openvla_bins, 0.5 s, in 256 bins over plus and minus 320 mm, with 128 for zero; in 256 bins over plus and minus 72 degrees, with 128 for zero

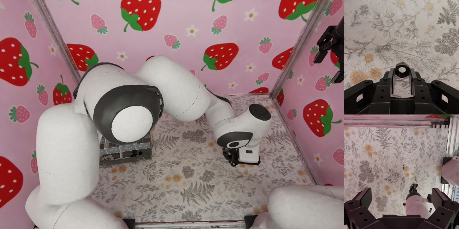R 437 -125 544, 3 64 76, 3 76 -65, 85. L 270 201 830, 1 64 77, -99 -8 8, 20. Camera 866, -2 -64 -77

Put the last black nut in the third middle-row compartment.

128 128 128 128 128 128 255 74 119 134 128 123 122 1
